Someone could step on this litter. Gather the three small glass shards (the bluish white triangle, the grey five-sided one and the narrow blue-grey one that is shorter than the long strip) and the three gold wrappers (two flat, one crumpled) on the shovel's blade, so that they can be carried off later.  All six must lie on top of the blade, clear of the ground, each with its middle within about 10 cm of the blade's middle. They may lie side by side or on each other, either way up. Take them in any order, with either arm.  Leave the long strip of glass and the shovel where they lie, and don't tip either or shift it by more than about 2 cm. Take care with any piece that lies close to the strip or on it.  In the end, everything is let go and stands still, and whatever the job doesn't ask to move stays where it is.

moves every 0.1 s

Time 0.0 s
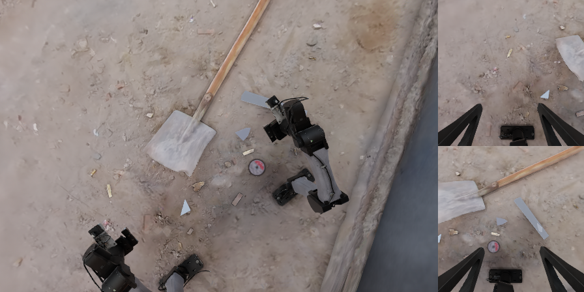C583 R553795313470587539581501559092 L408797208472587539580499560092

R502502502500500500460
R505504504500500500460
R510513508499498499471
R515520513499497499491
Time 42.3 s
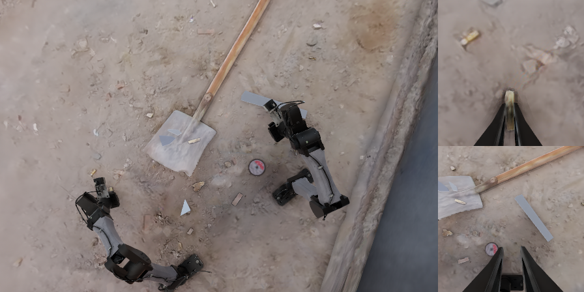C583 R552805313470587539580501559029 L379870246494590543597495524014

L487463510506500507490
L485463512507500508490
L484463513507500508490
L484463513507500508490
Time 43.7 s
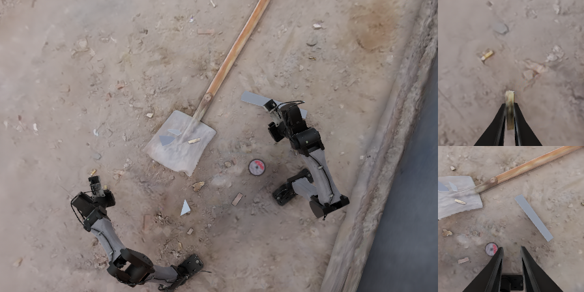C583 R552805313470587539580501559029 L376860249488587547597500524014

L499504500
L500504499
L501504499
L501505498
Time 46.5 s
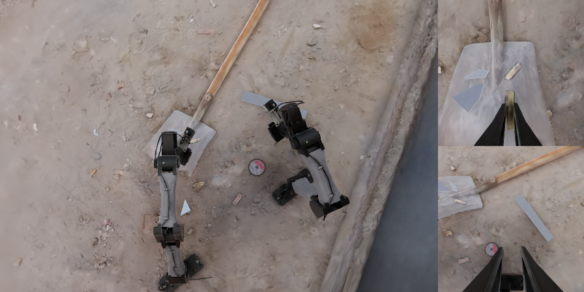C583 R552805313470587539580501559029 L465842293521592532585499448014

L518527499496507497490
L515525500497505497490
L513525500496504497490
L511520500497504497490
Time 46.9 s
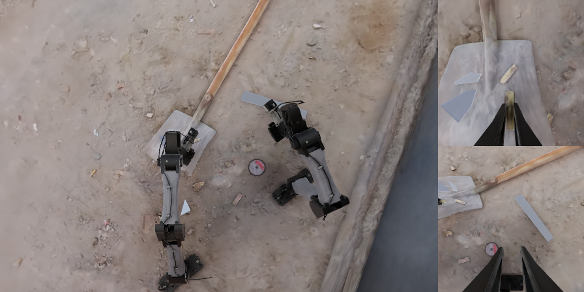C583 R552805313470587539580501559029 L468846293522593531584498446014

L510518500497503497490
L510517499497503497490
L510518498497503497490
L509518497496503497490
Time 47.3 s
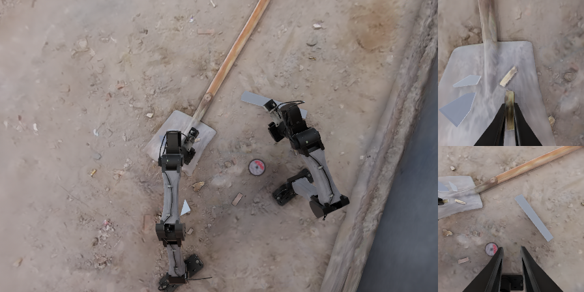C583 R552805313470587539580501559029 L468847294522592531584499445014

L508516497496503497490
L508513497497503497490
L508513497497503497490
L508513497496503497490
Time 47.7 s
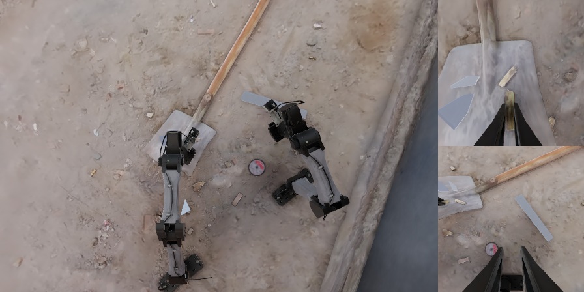C583 R552805313470587539580501559029 L469848294523592531583498445014

L507512497496502497490
L505509497497502498490
L503501498
L501494499
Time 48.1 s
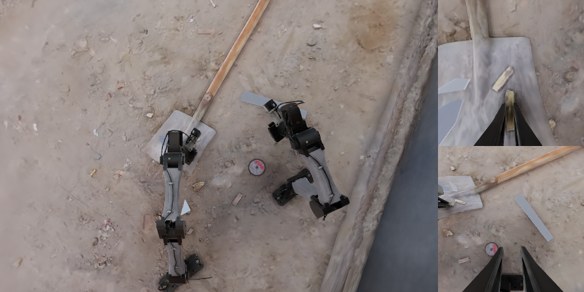C583 R552805313470587539580501559029 L470852293525593528582494443014

L500494499
L500494499
L499496499
L499497498
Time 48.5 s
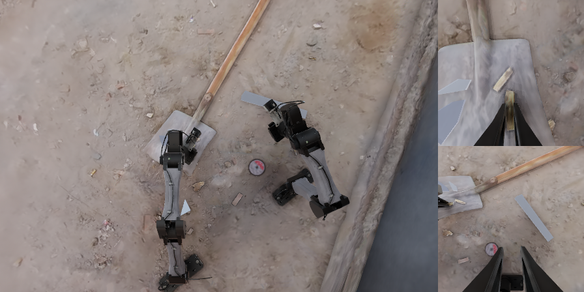C583 R552805313470587539580501559029 L470851294526592528582495443014

L499498499
L499498499
L500498500
L499498500
L499498500
L499498500
L500498500
L500498500
L499498500
hold
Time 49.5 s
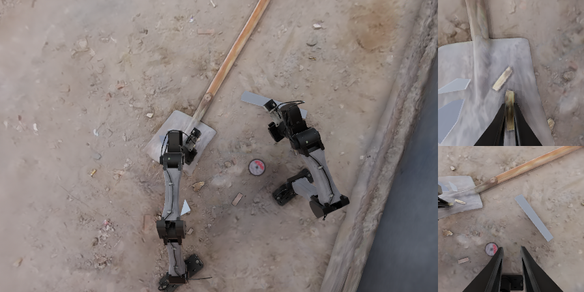C583 R552805313470587539580501559029 L470852293526593528582494443014

L499498500500500500540
L500498500500500500540
L500498500500500500536
L499498501501500500509
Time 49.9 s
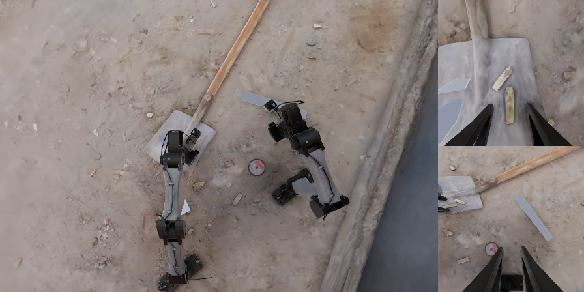C583 R552805313470587539580501559029 L470852293526593527582494443057

L499495500
L499491499
L499482495501499500500
L499472491502498500500
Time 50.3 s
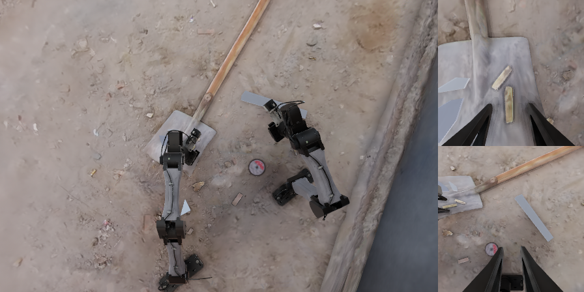C583 R552805313470587539580501559029 L470851293526593527582494443059

L497461481503496500500
L496451472504494500500
L494454454504492501500
L492463444504490501500
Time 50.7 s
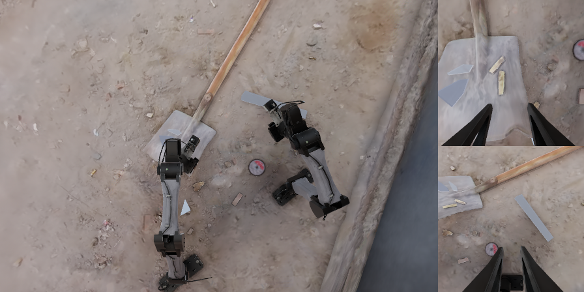C583 R552805313470587539580501559029 L470839281525593528583494445059

L490478433504488501500
L488484433507487501500
L486493433509487501500
L485497436510486502500
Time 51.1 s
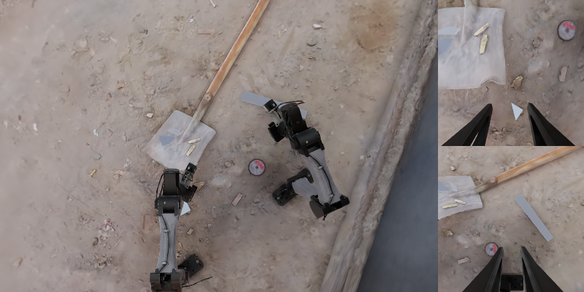C583 R552805313470587539580501559029 L469834253523592530587494452059

L486508444510486502500
L485518451510486502500
L486533463509486501500
L486543473509486501500
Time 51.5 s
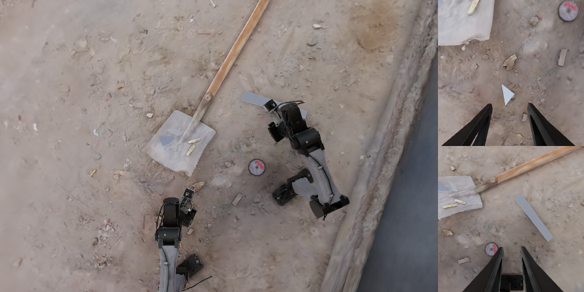C583 R552805313470587539580501559029 L467841231520591536591496459059

L487548486509486501500
L488548495509487501500
L489539505510488502500
L490530510511490502500
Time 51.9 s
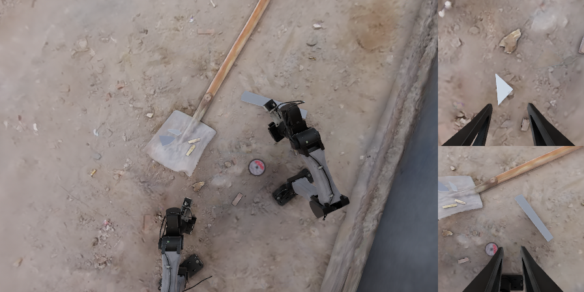C583 R552805313470587539580501559029 L465858223517591538594496467059

L491517514511492502500
L492510514510493501500
L493504513508494501500
L493503510506495501500
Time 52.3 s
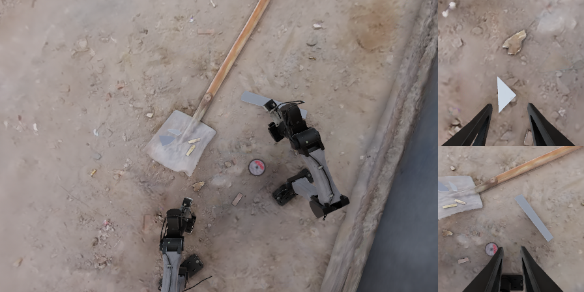C583 R552805313470587539580501559029 L465861225516588544595498469059

L494503507504495502500
L494504504503496502500
L494504503502495502500
L493505503502495501500
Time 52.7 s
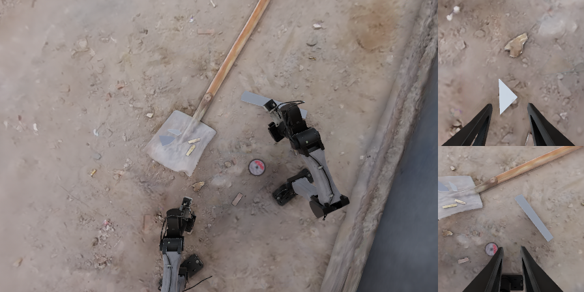C583 R552805313470587539580501559029 L464861226515588545595499470059

L494503503502496501500
L496501503
L498500502
hold
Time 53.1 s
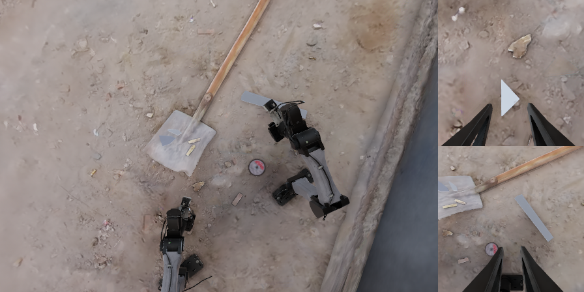C583 R552805313470587539580501559029 L464862227514587547596500472059

hold
hold
hold
L500507499
L500513499499499500500
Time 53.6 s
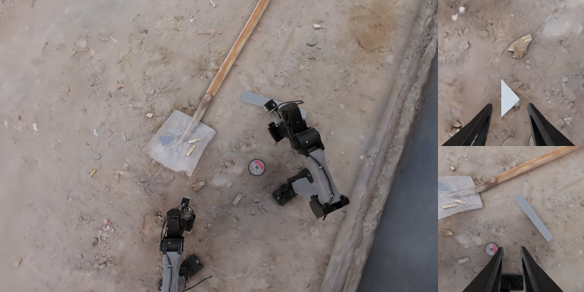C583 R552805313470587539580501559029 L464863227514587547596500473059

L500517499
L501518500
L501514502
L501511503
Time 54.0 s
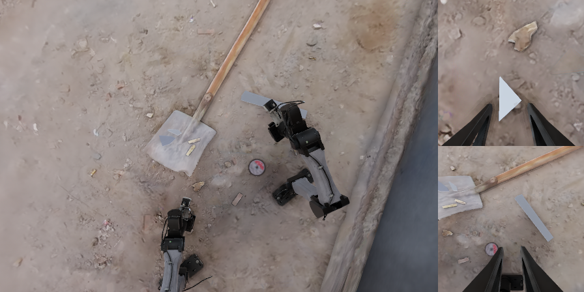C583 R552805313470587539580501559029 L463868226513588546597499474059

L501508504
L501507503
L501506502
L501505501
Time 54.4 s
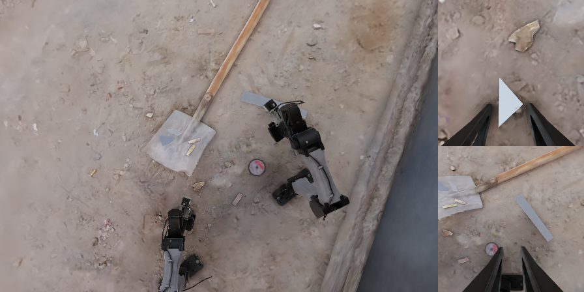C583 R552805313470587539580501559029 L463870226513587547597500474059

L502504501
L502503500
L502503499
L501504499
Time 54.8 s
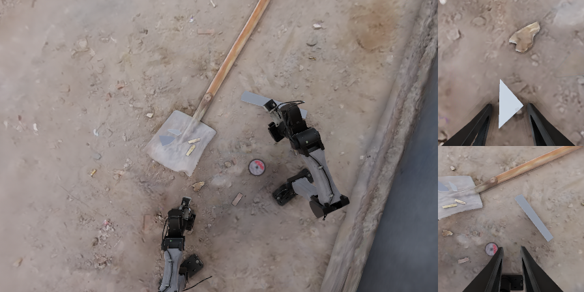C583 R552805313470587539580501559029 L463870227513587548597500474059

L501503499
L501503498
L501503497
L501503497
L501503497
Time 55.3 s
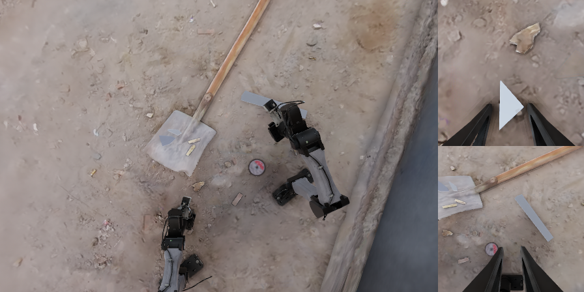C583 R552805313470587539580501559029 L463870227513586549597500474059

L501503497
L501503497
L501503497
L501503496
L501503496498499500462
L500503496498499500462
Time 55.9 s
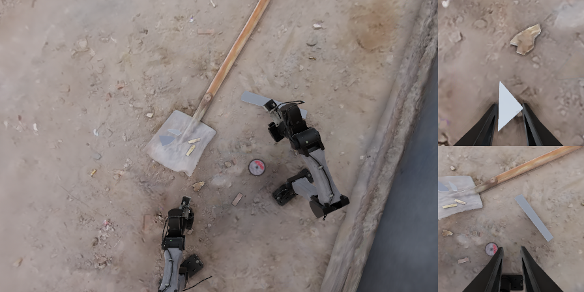C583 R552805313470587539580501559029 L463870228512586549597501475040

L500503496498500500480
L501503495498500500485
L501503496498500500485
L501503496498500500485
L500503496
L500503495
L500502496
L500502496
L500498497
L500495498
L500482499
L500469500
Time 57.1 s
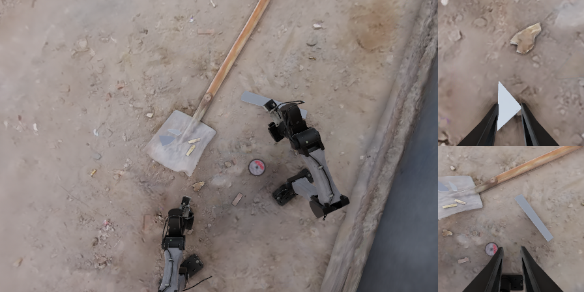C583 R552805313470587539580501559029 L463869226512588546597500475037

L499448505498499501490
L498429515501499502490
L496416530503499503490
L494416534502498504490
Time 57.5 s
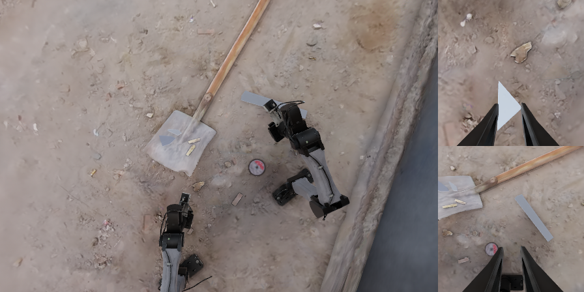C583 R552805313470587539580501559029 L463852231511590543597500475037

L491431541499498504490
L489447548496498505490
L486464561494497506490
L483470572496497506490
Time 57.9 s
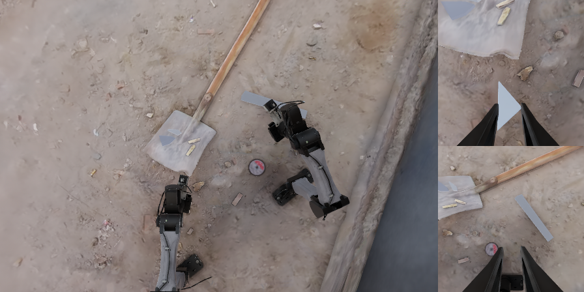C583 R552805313470587539580501559029 L462838248507593535597502476037

L480478580498498506490
L478484581499498506490
L477494573499497507490
L477500565499498507490
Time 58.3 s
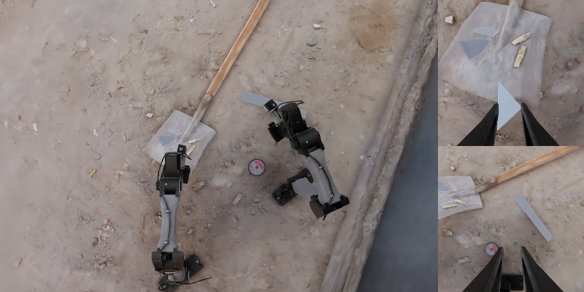C583 R552805313470587539580501559029 L460839275502595530597505478037

L480507547499498506490
L481510535499499505490
L482509522500499505490
L483505518502499504490
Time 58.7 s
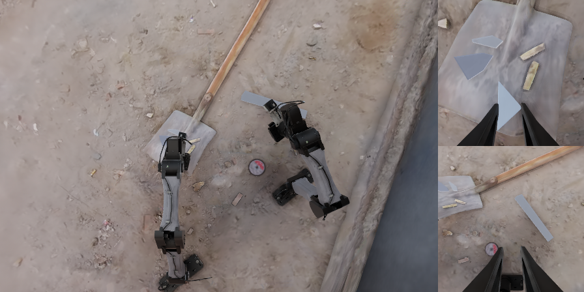C583 R552805313470587539580501559029 L458847284498597524597507479037

L484500515504499503490
L486496516506500503490
L486493517507500502490
L486492517507500502490
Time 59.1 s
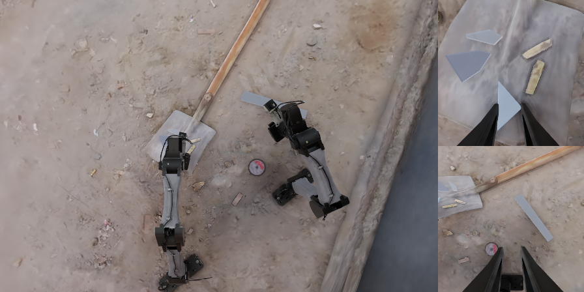C583 R552805313470587539580501559029 L458850284497598521597508479037

L487493517507500502490
L487492517507500502490
L487491517508500502490
L487491517508500502490
L487491517508500502490
L487491517508500502490
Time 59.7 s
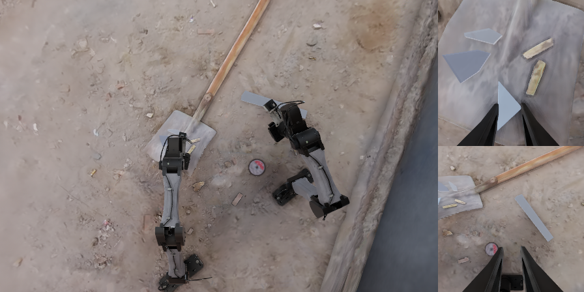C583 R552805313470587539580501559029 L457851284497598521597508479037

L487491517508500502490
L488491516507500502490
L492492513506500501490
L497493509504501500490
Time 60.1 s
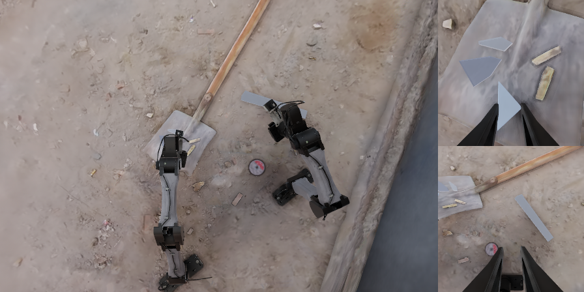C583 R552805313470587539580501559029 L454849287495596526597510480037

L501495504
L502497502
L502499500
hold
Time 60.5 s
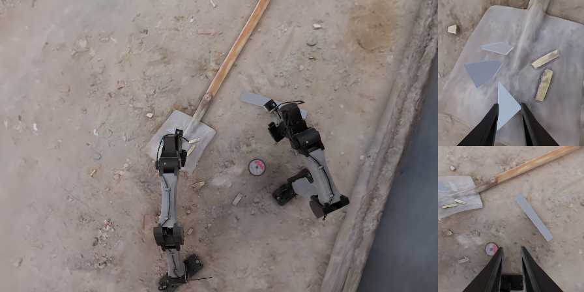C583 R552805313470587539580501559029 L454848288495596528597511479037

hold
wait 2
L501500499500500500519
L501500499500499500519
L501500499500499500515
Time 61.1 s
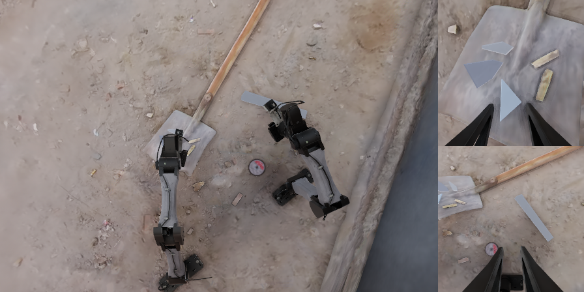C583 R552805313470587539580501559029 L454848288495596528597511479054

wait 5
L501497498
L501493498
L502484495500503498500
L503473492500506497500
L507463482500511495500
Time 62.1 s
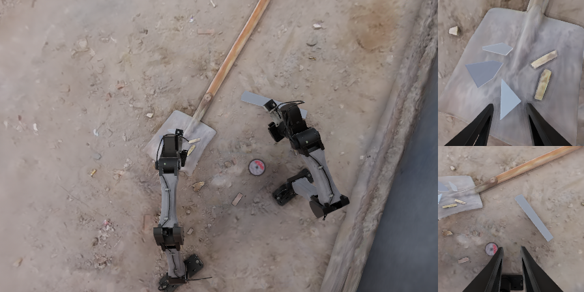C583 R552805313470587539580501559029 L454847289496596528597511478055

L511455473501515493500
L517455453502520490500
L521454438504523488500
L527462426507527486500
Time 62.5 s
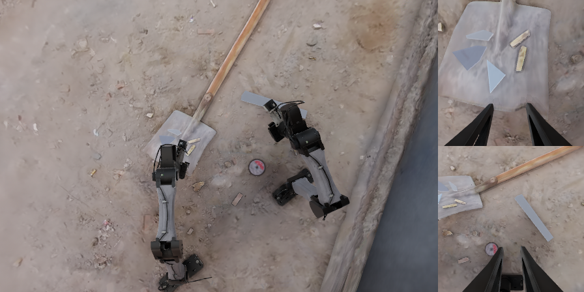C583 R552805313470587539580501559029 L458839273508597525593502463055

L532468429512529485500
L534481434514531484500
L534489440516531484500
L530500455518531483500
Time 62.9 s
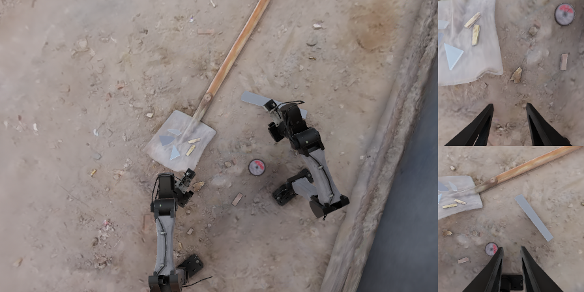C583 R552805313470587539580501559029 L467837248528592526580492440055

L527508466519530483500
L521518486520529484500
L517527499521528484500
L513531512522525485500
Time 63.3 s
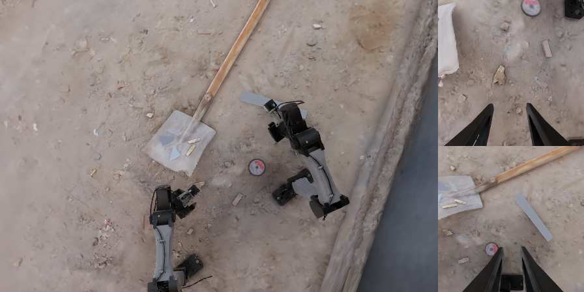C583 R552805313470587539580501559029 L471848240547584527562490422055

L510536520521523486500
L508534522518519488500
L507527520516516490500
L506512516514512492500
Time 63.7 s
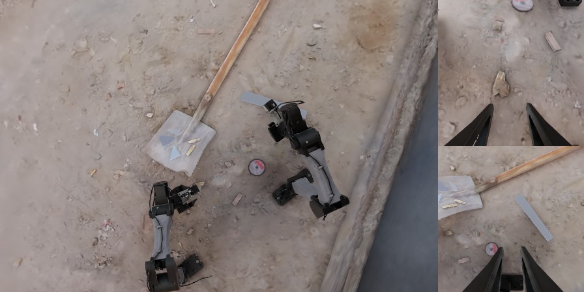C583 R552805313470587539580501559029 L472861245558577528549495413055

L505504511511508493500
L505499506507506494500
L505498501504504495500
L505498498502503495500
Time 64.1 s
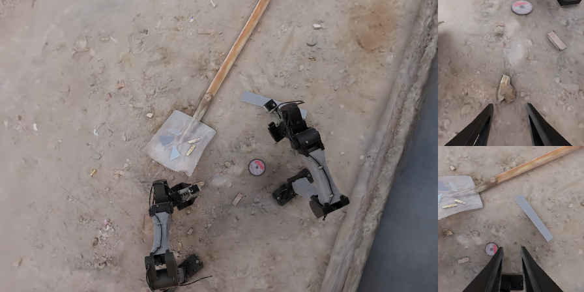C583 R552805313470587539580501559029 L472862248560574530545500411055

L504498497501503495500
L504498496501503495500
L504498496500503495500
L504499496500502496500
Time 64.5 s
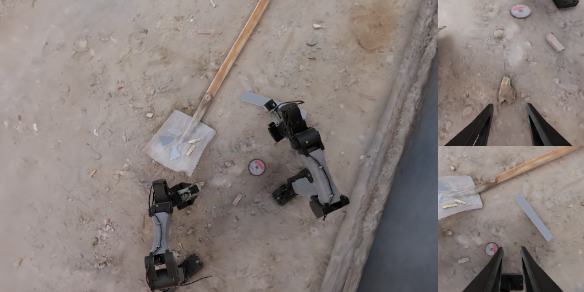C583 R552805313470587539580501559029 L473862248562572531544501410055

L503500496499501497500
L502500497
L501500498
hold
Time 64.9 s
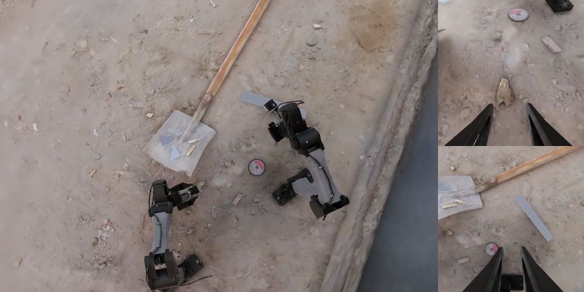C583 R552805313470587539580501559029 L473861248564571530543500410055

hold
hold
L501505502500500499500
L503510505501501497500
L505514509502502494500
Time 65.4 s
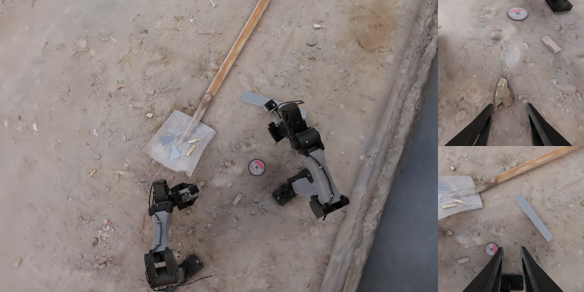C583 R552805313470587539580501559029 L474864247565570529542497409055

L507516512504503493500
L507513514506503493500
L506510515508503494500
L505509512506502496500
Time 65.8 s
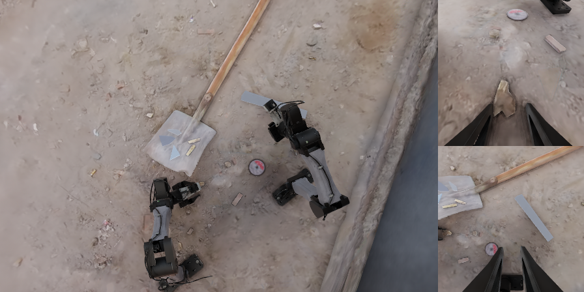C583 R552805313470587539580501559029 L476869250571564528540496408055

L503507509506502498500
L501507506503501500500
L501509503
L500509501
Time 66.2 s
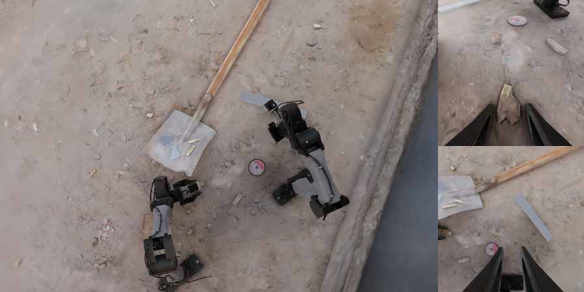C583 R552805313470587539580501559029 L477869252574561530539499408055

L499510500
L499510500
L499510499498499502500
L499509499498499503500
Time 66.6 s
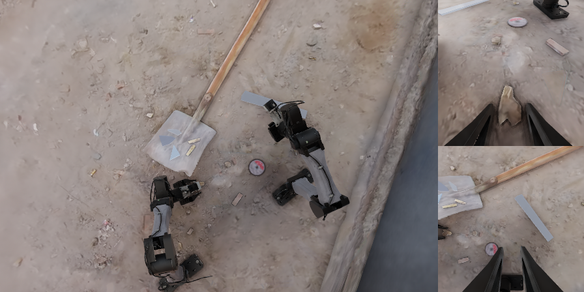C583 R552805313470587539580501559029 L477869252574560531538500408055

L498510498498499503500
L498510498498499503500
L498509498498499503500
L498508498497499503500
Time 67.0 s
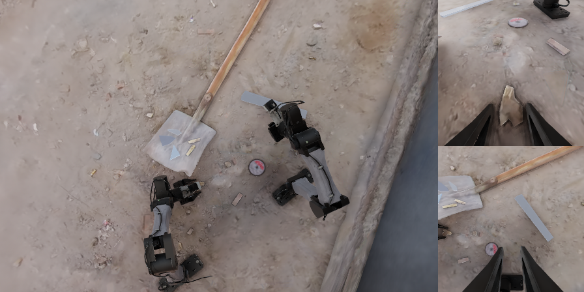C583 R552805313470587539580501559029 L477869253574559531538501408055

L498508497497499503500
L498508497497499502500
L498507497497499502500
L498507497497499502500
L499507497497499502500
L499507497497499502500
L499507497497499502500
L498507497497499502500
L498507497497499502500
L498507497497499502462
L498507497497499502462
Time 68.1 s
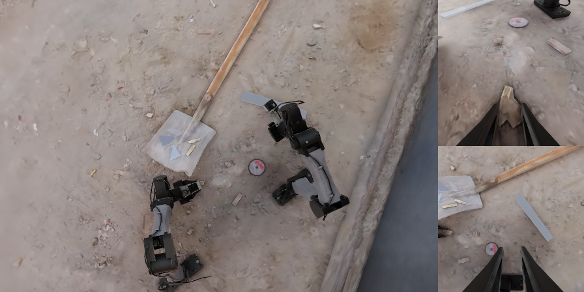C583 R552805313470587539580501559029 L477869253574559532538502408036

L498507496496499502480
L499507495495499502484
L499507495495499502485
L499507495496499502485
L498504494496498502490
L499501493496498502490
L500490490495498502490
L501480487495497502490
L504460481493494504490
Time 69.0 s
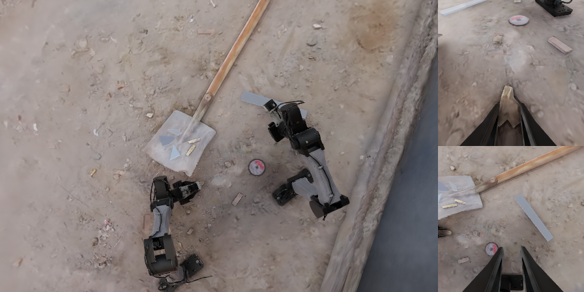C583 R552805313470587539580501559029 L476869252572562532540501408033

L507442479492491504490
L510421484494488503490
L510409490496486502490
L507414498495482502490
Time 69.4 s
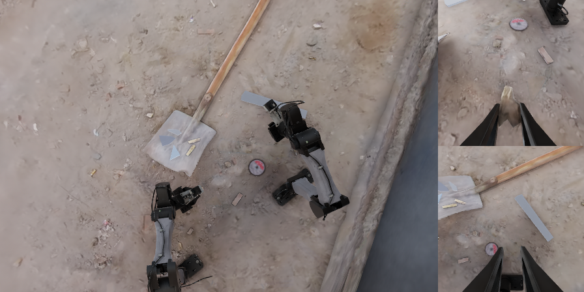C583 R552805313470587539580501559029 L477853246562571533551495414033

L503419507495480503490
L497432521495477503490
L491441531495475503490
L484453546496474503490
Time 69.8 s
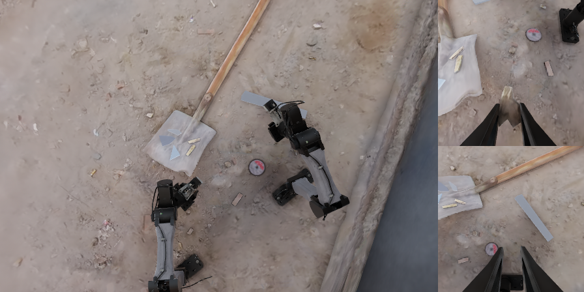C583 R552805313470587539580501559029 L474838252548578539569493428033

L480466559496473503490
L478482564496474503490
L478489565498475503490
L481492557501476503490
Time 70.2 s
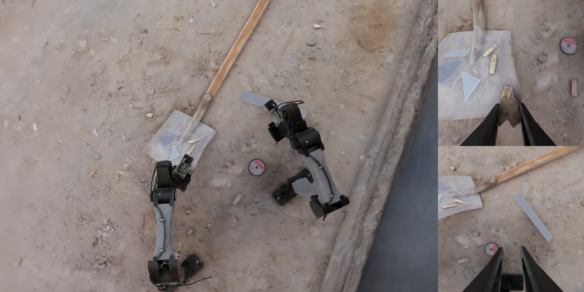C583 R552805313470587539580501559029 L466841271532586540586493449033

L484493552504478502490
L490495540506481502490
L496493536509484501490
L500488531512488500490
